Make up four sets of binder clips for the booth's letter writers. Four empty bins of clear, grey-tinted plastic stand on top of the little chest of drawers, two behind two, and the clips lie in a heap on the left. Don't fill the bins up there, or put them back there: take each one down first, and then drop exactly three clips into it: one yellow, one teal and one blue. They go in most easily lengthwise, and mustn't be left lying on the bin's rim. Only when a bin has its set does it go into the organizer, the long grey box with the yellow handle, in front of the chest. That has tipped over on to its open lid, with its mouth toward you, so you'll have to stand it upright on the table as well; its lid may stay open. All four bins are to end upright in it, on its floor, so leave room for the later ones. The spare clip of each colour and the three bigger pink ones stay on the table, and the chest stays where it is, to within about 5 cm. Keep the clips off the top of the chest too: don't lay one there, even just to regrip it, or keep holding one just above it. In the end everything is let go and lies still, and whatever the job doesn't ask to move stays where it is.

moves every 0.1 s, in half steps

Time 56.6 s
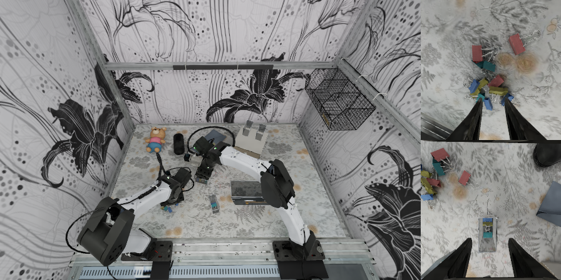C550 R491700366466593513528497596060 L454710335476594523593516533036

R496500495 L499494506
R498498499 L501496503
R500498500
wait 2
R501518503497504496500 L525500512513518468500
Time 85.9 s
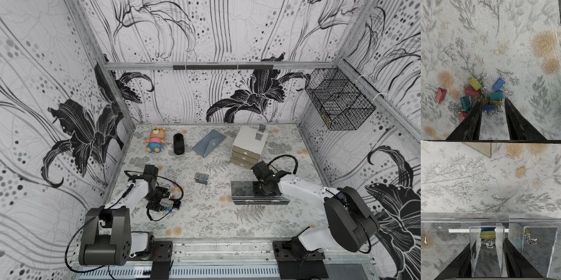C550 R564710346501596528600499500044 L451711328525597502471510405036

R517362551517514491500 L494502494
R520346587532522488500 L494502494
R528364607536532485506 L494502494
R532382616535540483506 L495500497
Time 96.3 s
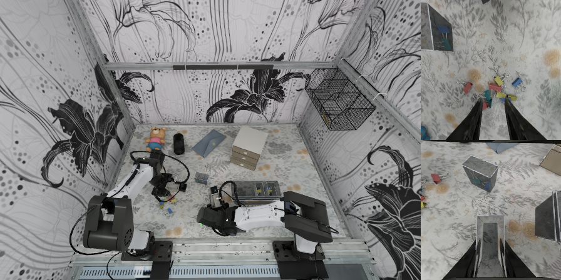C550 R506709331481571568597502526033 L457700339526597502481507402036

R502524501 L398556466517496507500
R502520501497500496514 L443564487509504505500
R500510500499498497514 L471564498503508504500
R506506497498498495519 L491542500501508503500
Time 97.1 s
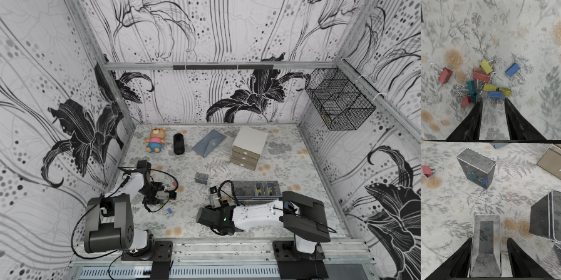C550 R508707330486574566597495526056 L445711335525597504484508402036

R546364441452512480500 L494506490
R551374441440520485500 L496506491
R562398445432524483500 L496506491
R589428476434526491500 L496506491
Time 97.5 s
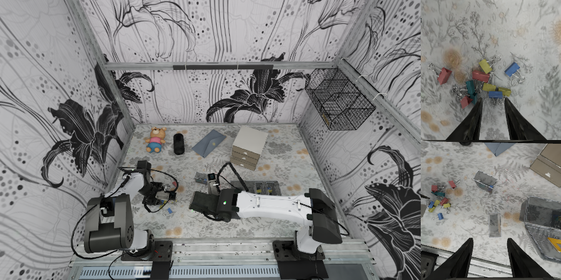C550 R505683326487585550598503519056 L444711334525597504483508402036

R603440504438528500500 L498504492
R624480532449526501500 L497502496
R625498547460522503500
R623508555478510502500
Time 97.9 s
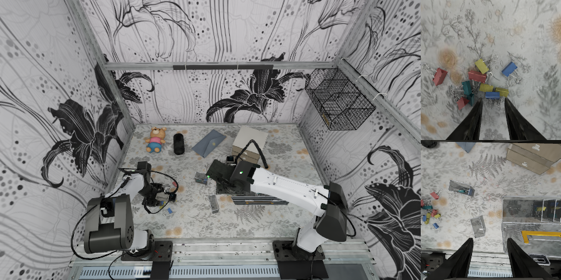C550 R520678336493593536600508500056 L444712333524597503483507402036

R620516555492498498500
R616518551497490498500
R608512553500488500500
R592514544498486499500
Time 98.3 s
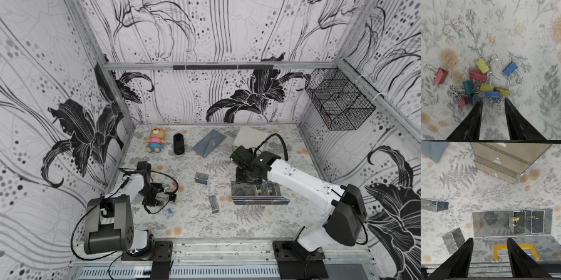C550 R542682348499594533600503494056 L444711334524597504482508402036

R577522531494486494500
R541516509493486496500
R518510492494486499500
R502506485495488502500
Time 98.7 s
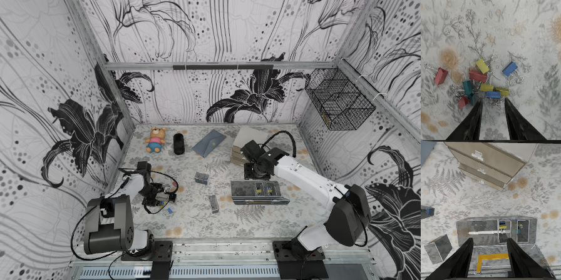C550 R552684354502594533600499496056 L444711334524597504482508402036

R501506482494492503500
R499504481494494503500
R499504481494496503500
R499504481495496504500
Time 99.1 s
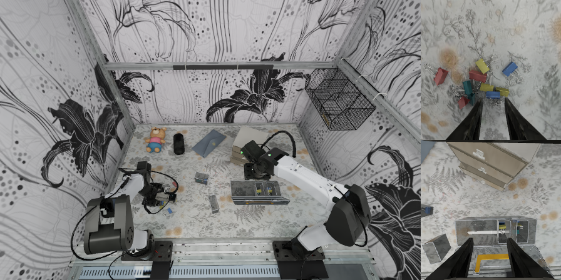C550 R553684354502595533600498498056 L444711334524597504482508402036

R498504483495496504500
R500502484495498504500
R499496490
R499496493
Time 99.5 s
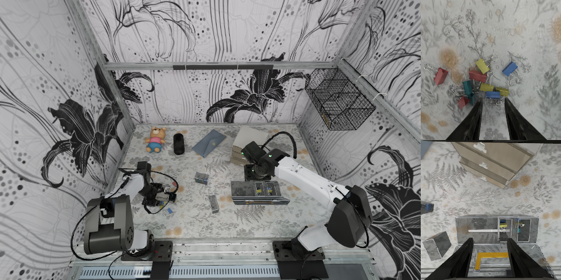C550 R552685353501595531600500499056 L444711334524597503482508402036

R500498496
R502502497
R504502497
R504502497
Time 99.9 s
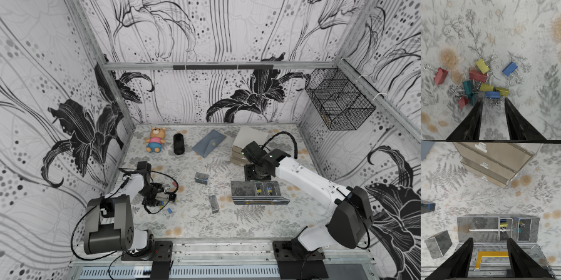C550 R552684352500595531600501499056 L444711334524597504482508402036

hold
hold
hold
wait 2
L497512505498500499505
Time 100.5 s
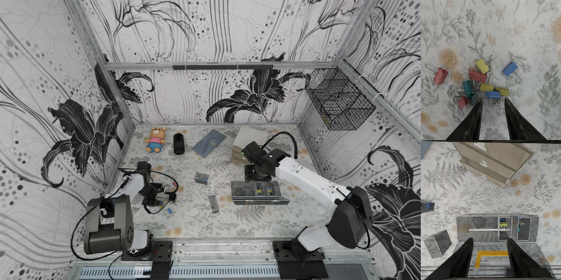C550 R552685352500595530600500499056 L444711334524597504482508402037

L494526510498500499505
L495532509494500499500
L496532503492500498500
L497520501494500499500
